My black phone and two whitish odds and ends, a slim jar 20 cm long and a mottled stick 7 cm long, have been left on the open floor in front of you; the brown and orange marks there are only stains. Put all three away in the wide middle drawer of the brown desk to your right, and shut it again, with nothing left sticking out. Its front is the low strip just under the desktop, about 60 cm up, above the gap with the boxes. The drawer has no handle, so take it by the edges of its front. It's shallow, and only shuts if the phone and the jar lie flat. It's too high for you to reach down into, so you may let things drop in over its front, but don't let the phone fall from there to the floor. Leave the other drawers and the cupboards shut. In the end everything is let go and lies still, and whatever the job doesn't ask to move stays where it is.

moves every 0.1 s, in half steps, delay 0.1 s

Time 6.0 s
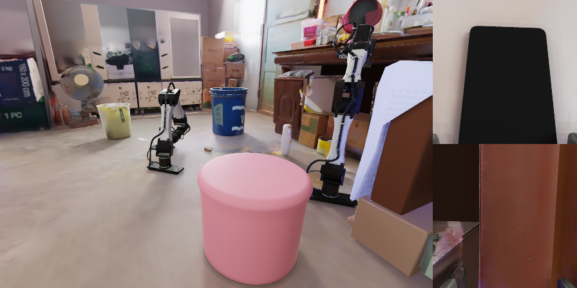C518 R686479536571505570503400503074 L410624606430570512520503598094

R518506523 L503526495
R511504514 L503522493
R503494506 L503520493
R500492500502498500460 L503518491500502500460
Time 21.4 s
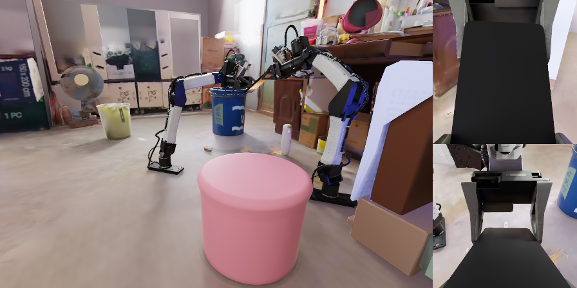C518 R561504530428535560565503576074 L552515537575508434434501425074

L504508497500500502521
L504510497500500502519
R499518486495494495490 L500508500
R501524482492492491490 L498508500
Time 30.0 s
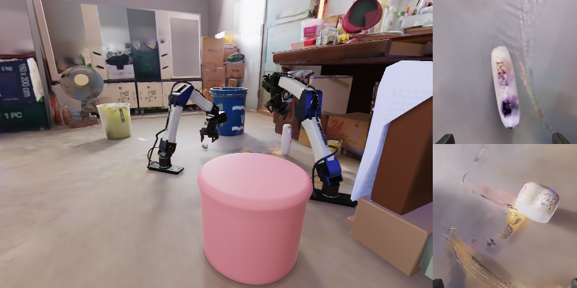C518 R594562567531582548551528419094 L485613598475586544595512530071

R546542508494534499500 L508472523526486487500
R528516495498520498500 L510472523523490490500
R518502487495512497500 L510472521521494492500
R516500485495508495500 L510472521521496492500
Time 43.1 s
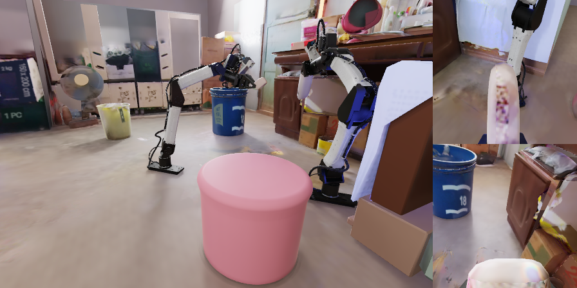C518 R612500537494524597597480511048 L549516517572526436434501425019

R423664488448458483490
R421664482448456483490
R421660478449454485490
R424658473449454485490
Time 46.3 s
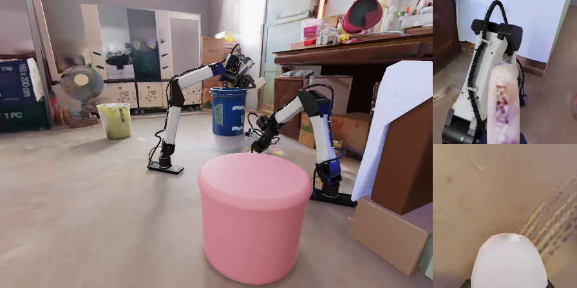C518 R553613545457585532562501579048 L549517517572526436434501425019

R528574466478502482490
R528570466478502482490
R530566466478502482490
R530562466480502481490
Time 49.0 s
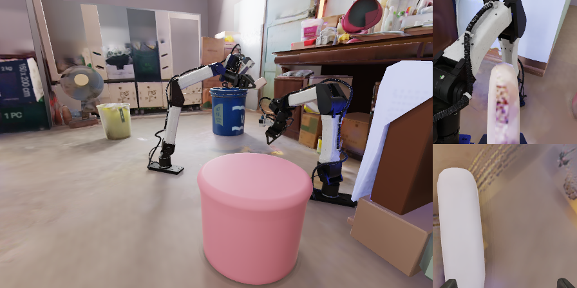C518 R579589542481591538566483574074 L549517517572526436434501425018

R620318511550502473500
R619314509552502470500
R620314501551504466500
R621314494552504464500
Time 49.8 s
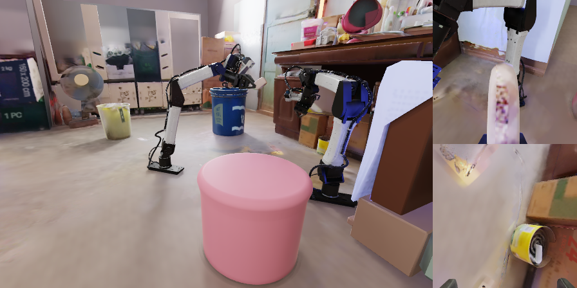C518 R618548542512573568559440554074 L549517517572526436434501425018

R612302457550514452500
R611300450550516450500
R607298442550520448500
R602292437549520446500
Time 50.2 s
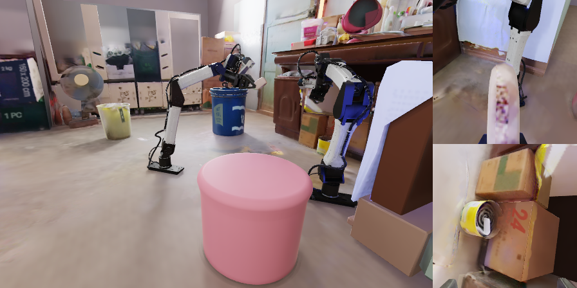C518 R636527538532557575548422539074 L549517517572526436434501425018

R597286432549522442500
R595280428550524438500
R585280430549526436500
R579284431547526435500
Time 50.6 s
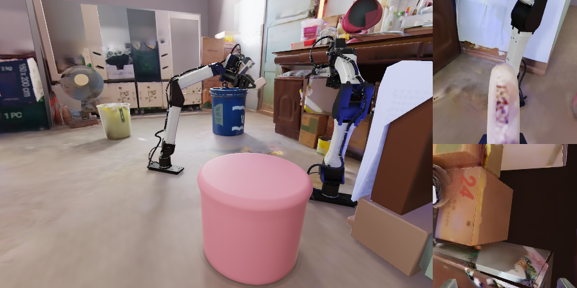C518 R653507530552539576531409526074 L549517517572526436434501425018

R558308441542522442500
R546332453538518450500
R523372469532510464500
R508396478530506472500
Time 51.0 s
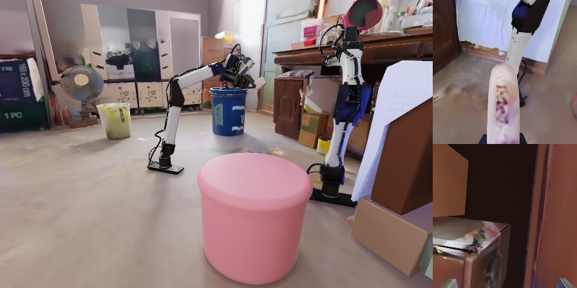C518 R664490523567520572513402516074 L549517517572526436434501425018

R498412480529502479500
R494414479529500483500
R494418479530500484500
R494420479530500486500
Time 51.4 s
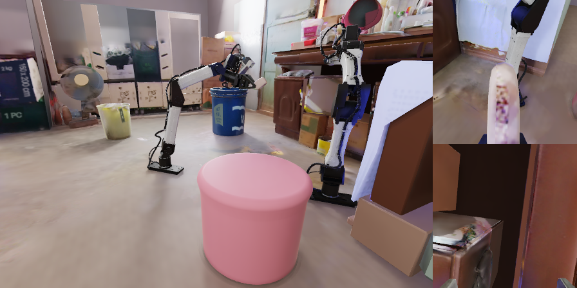C518 R665488524568517571508402516074 L549517517572526436434501425018

R492422479528500487500
R493432481526500489500
R495448485521500492500
R496466489515500495500
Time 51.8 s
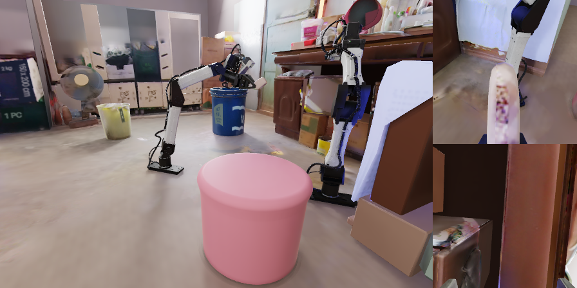C518 R665482522569509572504400508074 L549517517572526436434501425018

R497480492509500496500
R497490494
hold
R500508502
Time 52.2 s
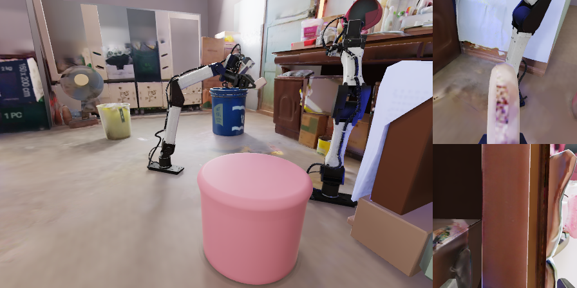C518 R664477521569502572502400502074 L549517517572526436434501425018

R503512508
R504514509494500503500
R503514508494500503500
R503514508494500503500
R503514508494500503500
R503514508
R503514508
R501514508
R501512506
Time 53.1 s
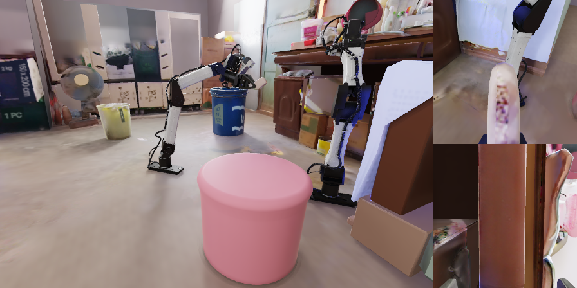C518 R664477521569502572502400501074 L549517517572526436434501425018

R500508502
hold
hold
hold
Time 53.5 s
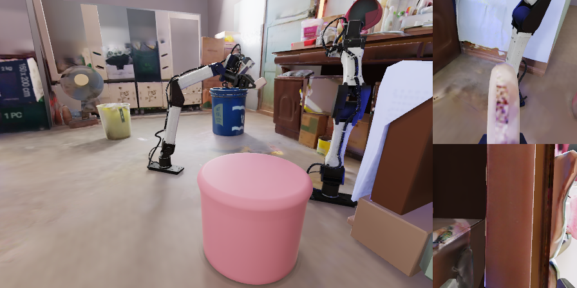C518 R665478521569504572503400504074 L549517517572526436434501425018

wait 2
R510496508
R520498519
R537496534
R545494547
R541486549506494497500
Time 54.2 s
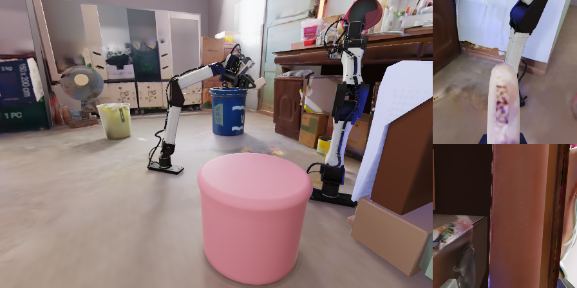C518 R670480524571507570504400506074 L549517517572526436434501425018

R535482549508492497500
R526472540511492494500
R522466535513492494500
R520472531511494494500
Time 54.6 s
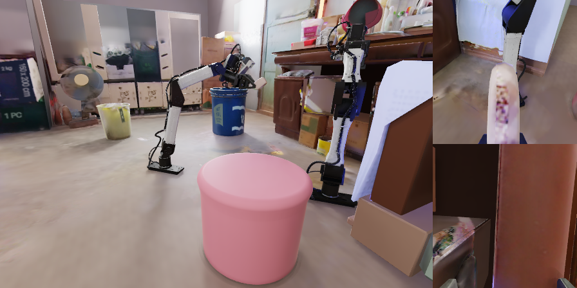C518 R676482530571509570505400508074 L549517517572526436434501425018

R518478531509494494500
R511482526508494497500
R506484521508494497500
R503486516508494497460
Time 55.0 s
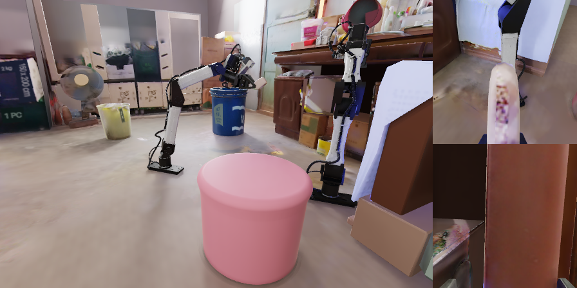C518 R679480533571507570504400506074 L549517517572526436434501425018

R500486510508494497460
R500502510500494500460
R500504510500496500460
R500504510500496500460
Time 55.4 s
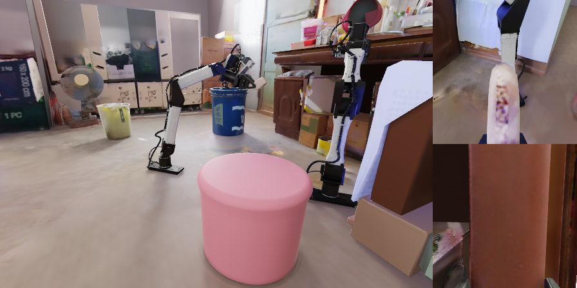C518 R679478533571504571503400503055 L549517517572526436434501425018

R499504508500496500460
R491504506
R482502501
R460502493500496500490
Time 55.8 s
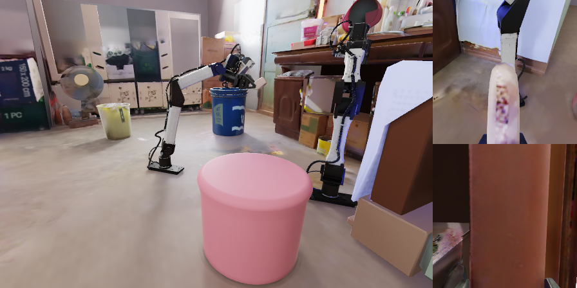C518 R679478533571504571503400503055 L549517517572526436434501425018

R442502482498496500490
R417504468498494500490
R401504461498494502490
R413504467498494500490
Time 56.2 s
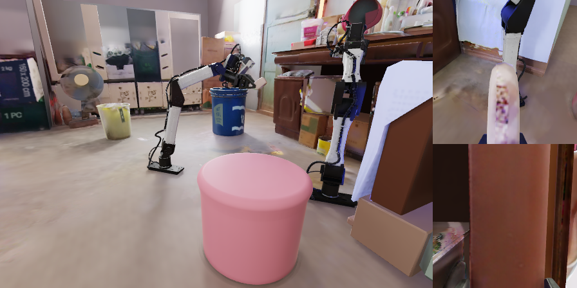C518 R673478531571503571502400502054 L549517517572526436434501425018

R413504467498492500490
R408504466498492500490
R415504469498492500490
R411504467498490500490
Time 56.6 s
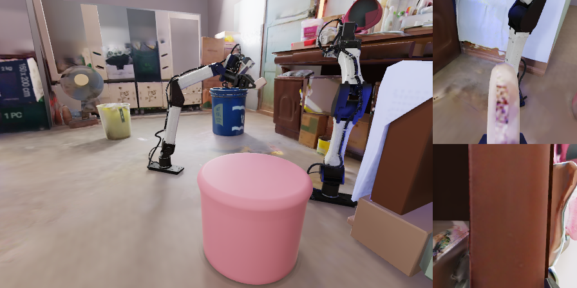C518 R662478526570503571502400502054 L549517517572526436434501425018

R411504467498490500490
R417504470498490500490
R419504470498490500490
R424502473498490498490
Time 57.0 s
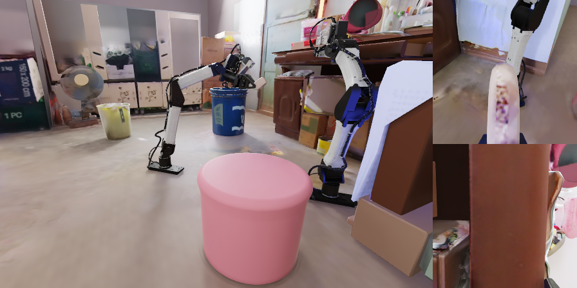C518 R650478520570503571502400502054 L549517517572526436434501425018

R428504474498490498490
R446502483498490498490
R457502485498490498490
R459502489498490498490
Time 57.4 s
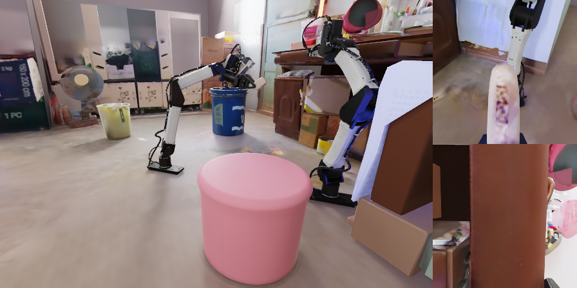C518 R641478516569503572502400502054 L549517517572526436434501425018

R459502487498490498490
R461502489498490498490
R466502490498490498490
R470502493498490498490
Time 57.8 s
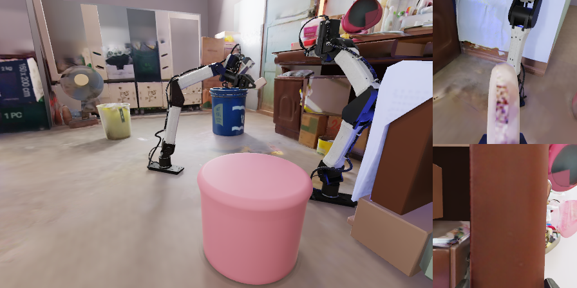C518 R637478515569503573502400502054 L549517517572526436434501425018

R472502493498490498490
R472502491497490496490
R470502491497490496490
R474502492497490496490
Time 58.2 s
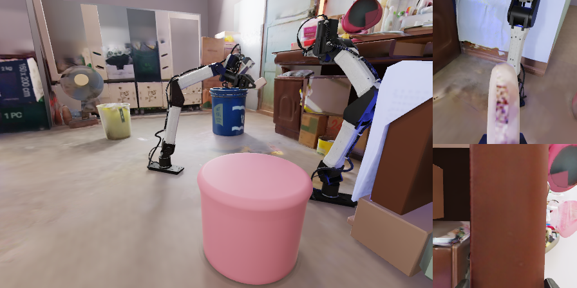C518 R634478513568503573502400502054 L549517517572526436434501425018

R481500495498492498490
R486500499498492498490
R487500498498492498490
R487500498497492496490
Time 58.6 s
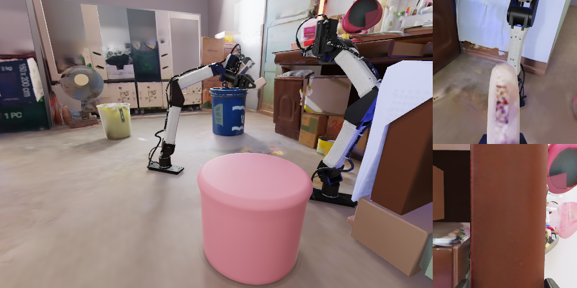C518 R633478513568503574502400502054 L549517517572526436434501425018

R487500498498492498490
R490500500498494498490
R492500499498494498490
R494500501498494498490
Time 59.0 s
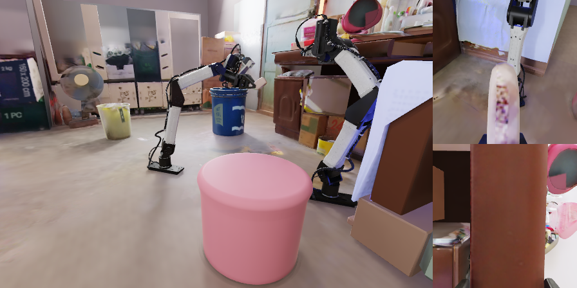C518 R632478513567503574502400502054 L549517517572526436434501425018

R494500501498494498490
R496500503
R496500503
R496500503
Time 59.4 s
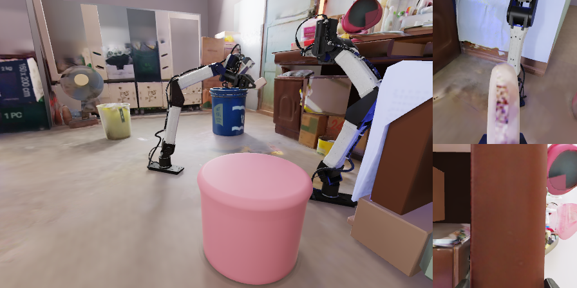C518 R632478512567503574502400502054 L549517517572526436434501425018

R496500503
hold
hold
hold
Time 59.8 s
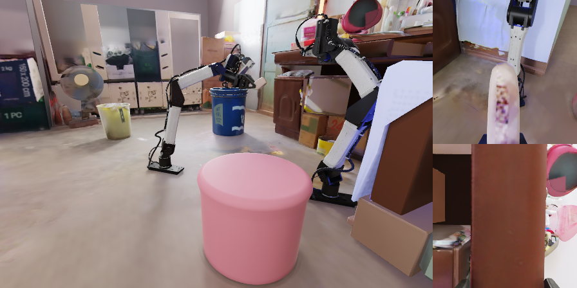C518 R632478512566503575502400502054 L549517517572526436434501425018

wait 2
R494500501
R487500498
R483500495
R484500491
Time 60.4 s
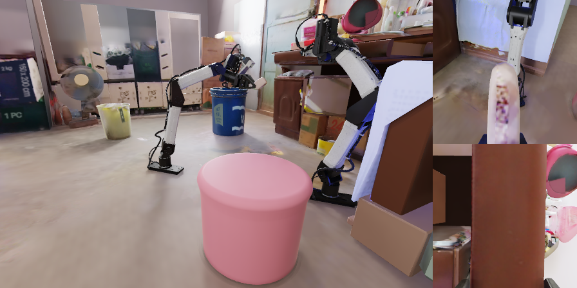C518 R631478512565503576502400502054 L549517517572526436434501425018

R492498489
R501496492502506500490
R505496493502508500529
R505496495502508500529
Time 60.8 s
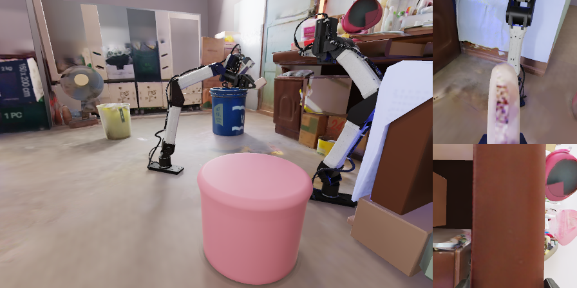C518 R629478511563503578501400503056 L549517517572526436434501425018

R505496493502508500525
R522496486507518503500
R523496484507520505500
R523496484509518506500
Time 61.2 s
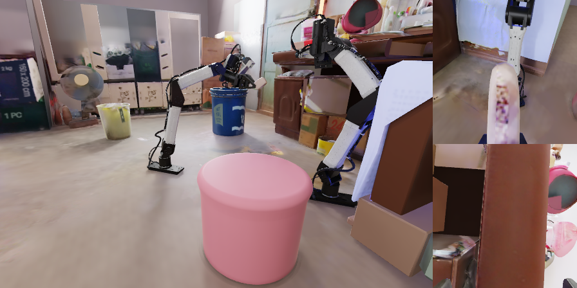C518 R625479514559504581497400506082 L549517517572526436434501425018

R511494480507512507500
R494498481505504505500
R465502486506486509500
R444504492506476511500
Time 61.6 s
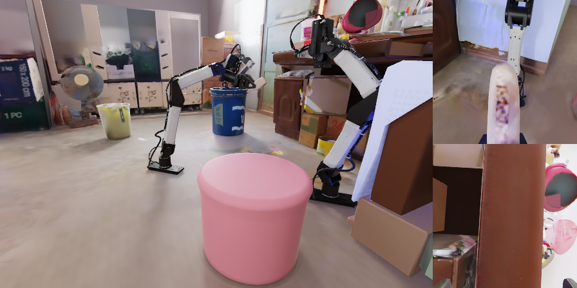C518 R623478514558503581498400505082 L549517517572526436434501425018

R430518505508466523488
R426530515506460533488
R421548526500456547494
R411560534494448556500
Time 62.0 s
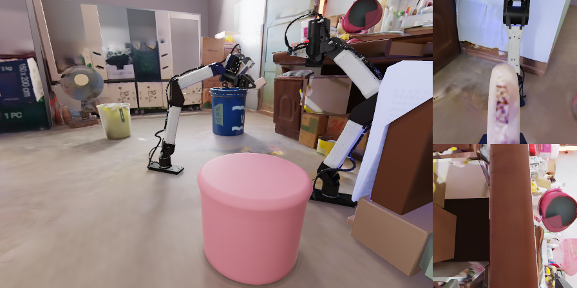C518 R612480514542504591509400500071 L549517517572526436434501425018

R406568529487446565500
R404572521480444571500
R409566504475448576500
R411562494469450579500
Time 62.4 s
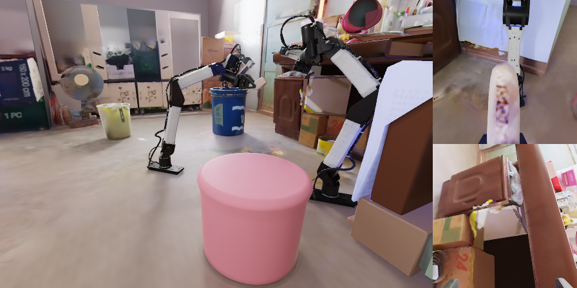C518 R597488519513516598535407511071 L549517517572526436434501425018

R412556485464454580500
R411552481459456578500
R406544476455458579500
R404540473453458578500
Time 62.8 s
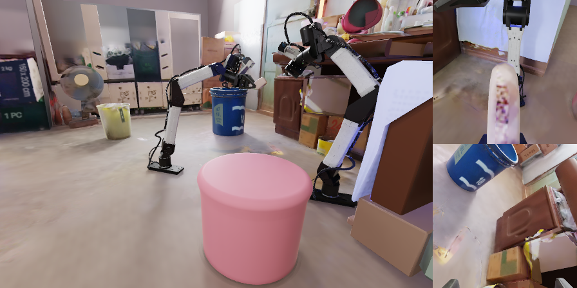C518 R584494518481529594561428534071 L549517517572526436434501425018

R399532467451458576500
R396524466449460576500
R397518468448460570500
R397512472449462566500
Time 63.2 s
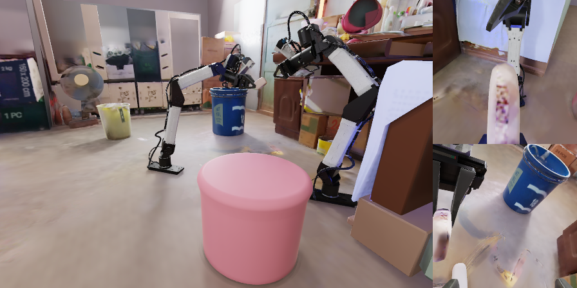C518 R570498514451536580571462560071 L549517517572526436434501425018

R415504479455470555500
R428498485464476547500
R454494492477486533500
R473492499486492523500
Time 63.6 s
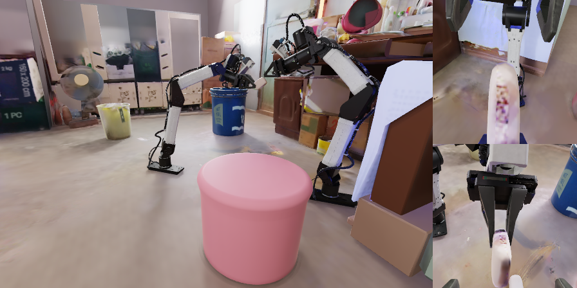C518 R558500510432537563566493575071 L549517517572526436434501425018

R486492502492498514500
R493494505496500509500
R495496507497502507500
R496496509497502507500
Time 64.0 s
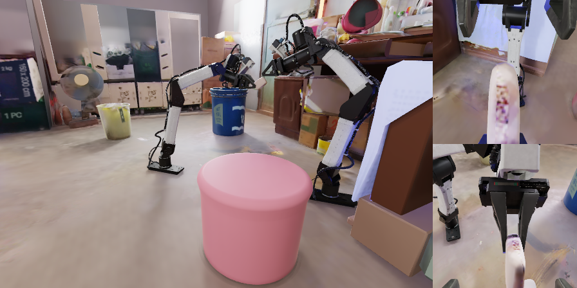C518 R556499509428536560564499577071 L549517517572526436434501425018

R497496509
R497500507
R499502504
hold
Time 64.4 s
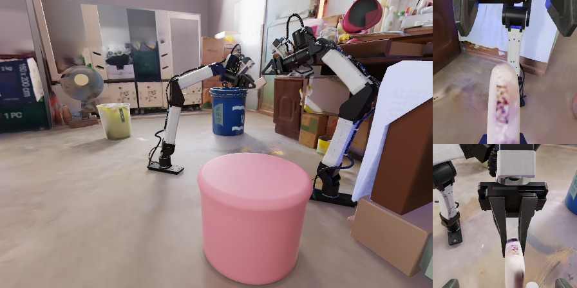C518 R556499510428535560565502576071 L549517517572526436434501425018

hold
hold
R497510507
R494520513
R491530520
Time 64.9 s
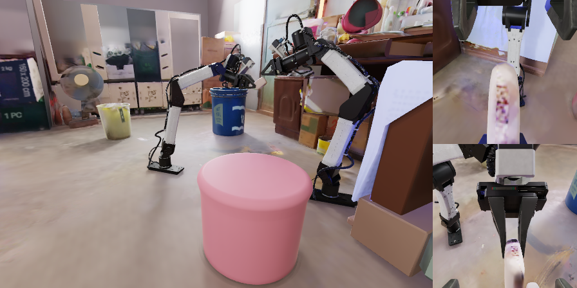C518 R555500511428535560565502576071 L549517517572526436434501425018

R493522518
R496506509507500505500
R502486498511498506500
R503478493512498508500
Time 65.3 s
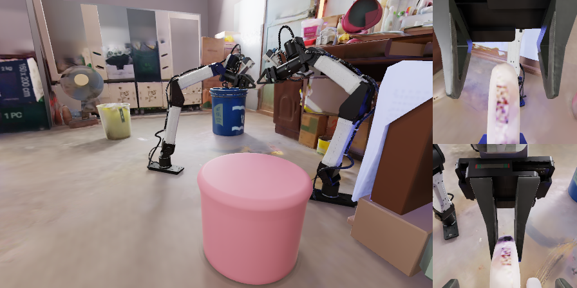C518 R552509516430540559565504576071 L549517517572526436434501425018

R504478491512498508500
R503484493511498506500
R501488496509500504500
R501484496509500504500
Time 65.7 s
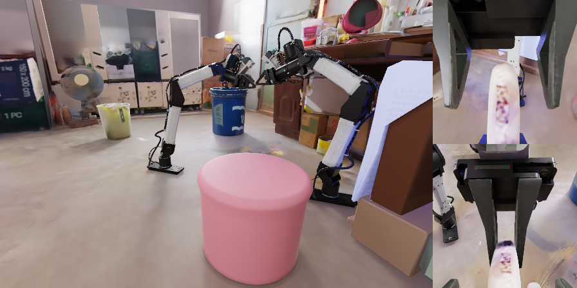C518 R551510517429538559565503576071 L549517517572526436434501425018

R503484493509500503500
R501486494507500503500
R503488491507500503500
R505488493506500501500
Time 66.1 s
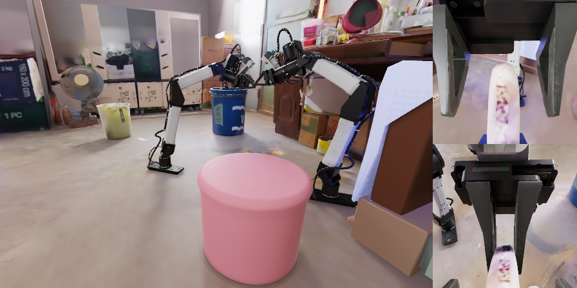C518 R550510518429537559565503576071 L549517517572526436434501425018

R506486491506500501460
R508482488507500503460
R508482488506500501460
R508482488506500501469
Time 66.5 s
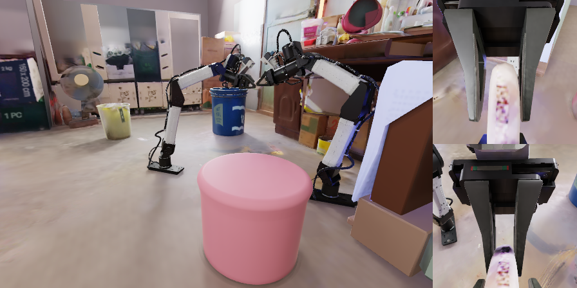C518 R550511518428537559565503576027 L549517517572526436434501425018

R510484488506500501478
R510484490506502501481
R511484492504502501481
R511484492504502501481
R511486492
R511486492
R509486492
